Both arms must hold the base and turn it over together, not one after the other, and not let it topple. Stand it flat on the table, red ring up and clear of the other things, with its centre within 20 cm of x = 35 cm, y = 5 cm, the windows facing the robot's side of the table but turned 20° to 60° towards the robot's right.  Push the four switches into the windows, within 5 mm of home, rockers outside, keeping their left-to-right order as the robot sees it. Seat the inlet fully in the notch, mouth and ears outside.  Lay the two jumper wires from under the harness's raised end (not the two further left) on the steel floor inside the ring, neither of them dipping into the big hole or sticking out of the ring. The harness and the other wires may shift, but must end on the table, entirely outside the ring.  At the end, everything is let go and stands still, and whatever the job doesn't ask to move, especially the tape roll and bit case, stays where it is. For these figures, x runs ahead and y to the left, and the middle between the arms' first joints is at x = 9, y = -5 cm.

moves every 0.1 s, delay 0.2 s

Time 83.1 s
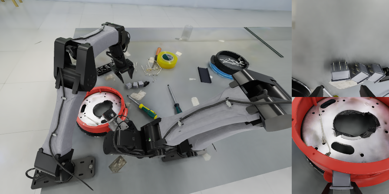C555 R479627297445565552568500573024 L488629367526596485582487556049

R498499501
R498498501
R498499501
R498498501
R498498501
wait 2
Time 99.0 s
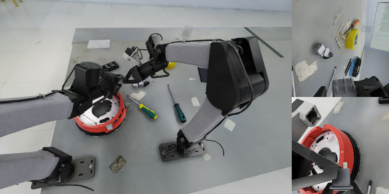C555 R487609346420560493534555577024 L484608348548544576518410540041

R535510478512502497490 L480496503
R550511469519503496490 L475494504
R539512449526503495490 L476489508501507507500
R521514435530502495490 L478486511503514514500
R503518424530502494490 L475478519505521522500
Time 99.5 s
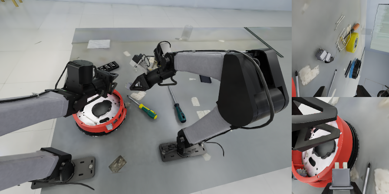C555 R498612338422562499537548580024 L477608349547545576519411541041

R496518427528505495490 L473476524506527528500
R496517442524511497490 L474485524504530533500
R499517455521517498490 L477495520502533535500
R500518479516522499490 L489506511502536533500
R499518499513526500490 L498513506503538531500
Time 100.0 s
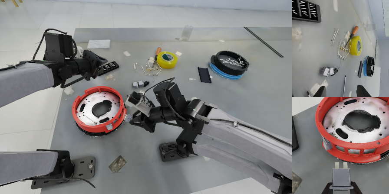C555 R497618298423563510523513596024 L464596361547551571551418525041

R495516525510529503490 L508518500504540527505
R488512533507525506490 L513519500505542523505
R486506535504520509490 L517519500507543521500
R483499529503514511490 L521519501507543520500
R483494523503509512490 L524520499507543519500
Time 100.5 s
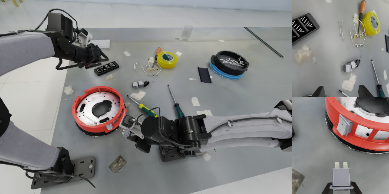C555 R496628291431568524533500594024 L463598367554565553581443489045

R483494518503506510490 L528520499507543519500
R488495513503504509490 L530522497507544519500
R492494508503502508490 L529523497506544519500
R495494505503502507490 L525525496506543520500
R496495505502502506490 L522526495505541521500
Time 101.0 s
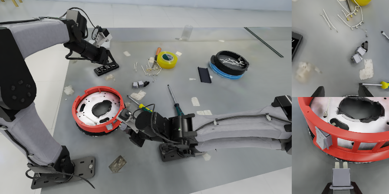C555 R492629298431566531541500591024 L471603370558574534575469441045

R498496505502502505490 L520529492505541521505
R499497505502502505490 L519530491504541522505
R499497504502502504490 L526543487503541517500
R499496503502502504490 L533555484501542513500
R498495502501501503490 L533559480499538509500
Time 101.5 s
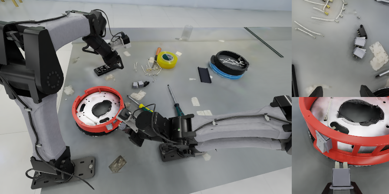C555 R491629298430564532541500591024 L481608373553583520544493410050

R499497502 L530556481498533507500
R500499502 L521540485499524505500
R501501502 L514527489499518503500
R502501502 L507516494498511502500
R502501502 L503512496497506501500
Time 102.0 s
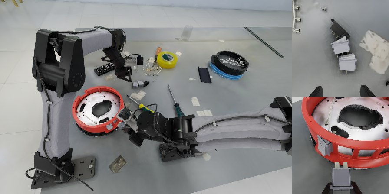C555 R490628298428561532541501591024 L494627368547588500498501400050

R501501501 L501512494496503502500
R501501501 L501512492494501502500
L501513492494500502500
L501512492493500502500
L501511492494500502500
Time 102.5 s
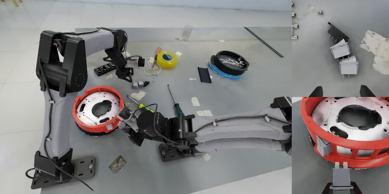C555 R490628298428561533542501591024 L495627369547588500491505401050

L500508493495500501500
L500502494497500501500
L499500497
hold
hold
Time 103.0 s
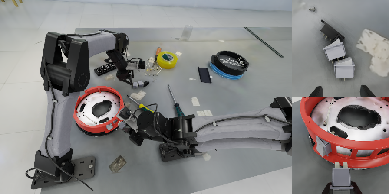C555 R490628299428561533542501591024 L495630368545589496491500400050

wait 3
R497501501500501498490
R493501501499503497490
R490498502499503497490
R486491502499503500490
R484486502499503504490
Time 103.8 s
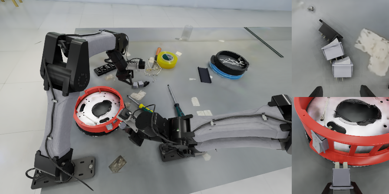C555 R491631299432565534543498590024 L495630367545589495491499400050

R485486503499502505490
R485486503500502506490
R484484504500501507490
R483483504500501507490
R483481504500501508490
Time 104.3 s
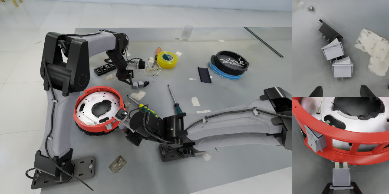C555 R490633300436569535544496590024 L495630367545589495491499400050

R483481503500501508490
R484481503500500508490
R484481503500500508490
R485481502500500508490
R484482501500500508490
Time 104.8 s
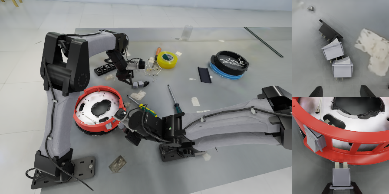C555 R490633300437569535545496589024 L495630367545589495491499400050

R486484500500500508490
R490489500500500506490
R496495499
R501501498
R502503498
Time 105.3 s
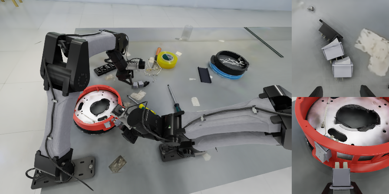C555 R485628301431563536546499589024 L495630367545589495491499400050

R502503499
R502503499
R502503499
R502503499
R502503499
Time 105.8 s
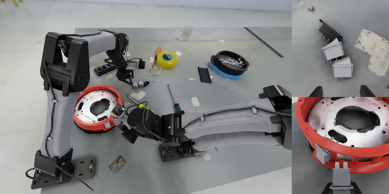C555 R485627301431563536546499589024 L495630367545589495491499400050

R502503499
R502503499
R502503499
R502503499
R502503499
R502502499
R501502499
hold
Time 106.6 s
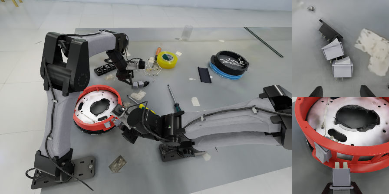C555 R486628301432563536546499589024 L495630367545589495491499400050

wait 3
R498500503
R496500505500499500490
R493498506
R490494507
R487491507501497502490
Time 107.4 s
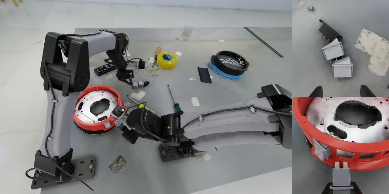C555 R486629301433565536547499589024 L495630367545589495491499400050

R487492506501497502490
R490493504501497502490
R492493502501497503490
R493493501501497503490
R493493501501497503490
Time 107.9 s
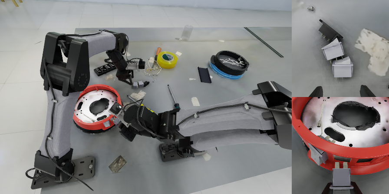C555 R484629303434566536547499588024 L495630367545589495491499400050

R493493501501497503490
R494493501501498503490
R494493501501498503490
R494494501501499503490
R495494502501499503490
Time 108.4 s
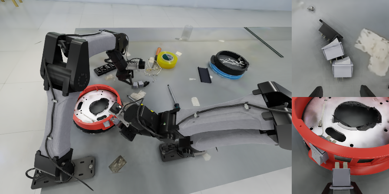C555 R484629303434566535545499589024 L495630367545589495491499400050

R496494502
R497495502
hold
R501501499
R502502499
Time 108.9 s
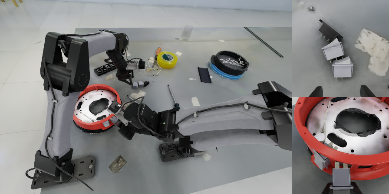C555 R482627304431564535544500590024 L495630367545589495491499400050

R502502499
R502502499
R502502499
R502502499
R502502499
R502502500
R502502500
R502502500
R502502499
R502502500
R502502500
R501502499
R500502497
R500502498
R500502498
R500502498
R500502498
R500502498
R500502499
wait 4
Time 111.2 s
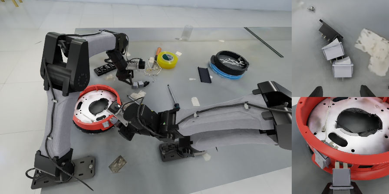C555 R482627303431564534544500590024 L495630367545589495491499400050

R498500501501502499490
R495499502
R493497504
R493493506501503502490
R495494505501503502490
R496494505501502502490
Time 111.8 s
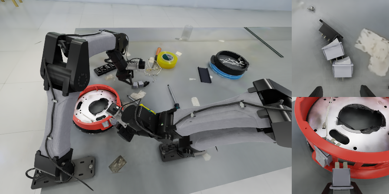C555 R481629302432566534544499590024 L495630367545589495491499400050

R496494505501502502490
R496494505
R496494505
R497494504
R497494503
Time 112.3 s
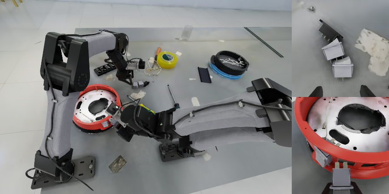C555 R481629302433566534545500589024 L495630367545589495491499400050

R497495503
R498495502
R498496501
R499497501
R499497501
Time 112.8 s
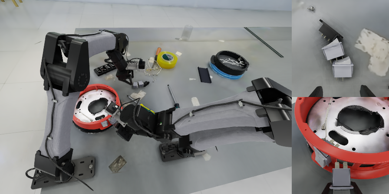C555 R481628303432565535545499589024 L495630367545589495491499400050

R499498501
R499498501
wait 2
R501501498
R501501498
R501501498
R501501499
R501501499
R501501499
R501501498
R501502499
R500503500500501499490
R499505502500502499490
R499505502
R499505503
R499504502
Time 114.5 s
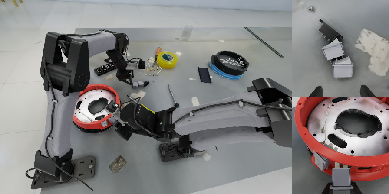C555 R480627304432564536546500589024 L495630367545589495491499400050

R499503502
R499503502
R499503502
R499502502
hold
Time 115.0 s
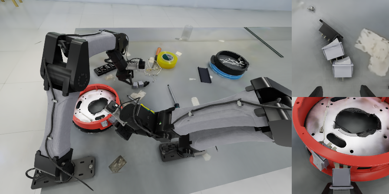C555 R480627304432564536547500588024 L495630367545589495491499400050

hold
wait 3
R499501501
R498502502
R498502501
hold
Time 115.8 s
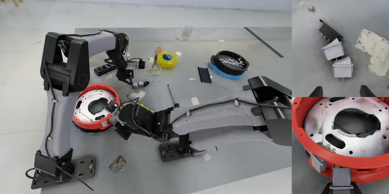C555 R479628304433564537548499588024 L495630367545589495491499400050

R500502499
R501502499
R501502499
R501502499
R501502499
R501502499
R501502499
R501502499
R501502498
R501502498
R501502499
R501502499
R501502499
R501502499
R501502499
R501502499
R501502499
R501502499
R501502499
R501502499
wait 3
R499500500
R497500501499500498490
R496499502
R495499503498501497490
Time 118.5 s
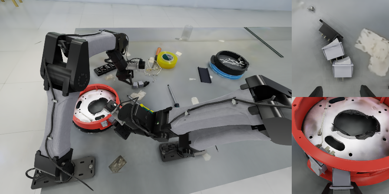C555 R479628305433564538548499588024 L495630367545589495491499400050

R497499502498501497490
hold
hold
hold
hold
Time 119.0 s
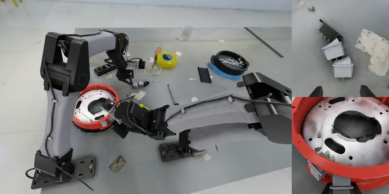C555 R477627306434565537548499588024 L495630367545589495491499400050

hold
hold
hold
hold
hold
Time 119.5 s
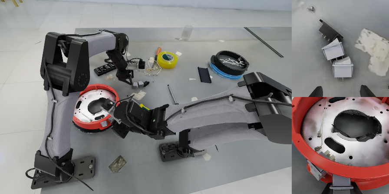C555 R477627306435566537548499588024 L495630367545589495491499400050

L503504498
R500499500 L505509497500499500500
R500499500500501501514 L508514496
R500499500500501501511 L509518494
R500499500500501501509 L510517496
R499498501 L509517497
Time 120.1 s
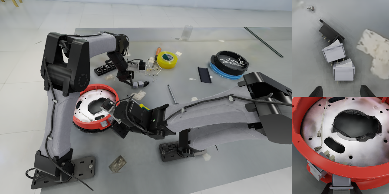C555 R477628306435567537549499587030 L496632367545589496491500400050

R501497499 L506517497
R504497498 L504517495
R504497498 L503514495
R507498497 L502511495
R510500495 L501509495
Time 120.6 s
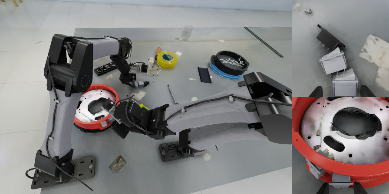C555 R478628305435567537549500587035 L499636367546589497491501400050

R512502494 L500509495
R513503494 L500509494
R511503496 L500507495
R509503498 L500504496
R507502499 L500502498
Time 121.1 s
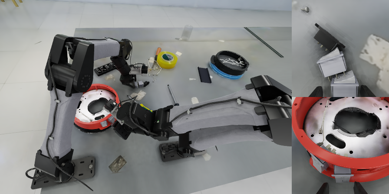C555 R479627304434566536549501587035 L499637367546589497491501400050

R506502500
R505502500
R504501501 L500498501
R502500502
R501498502
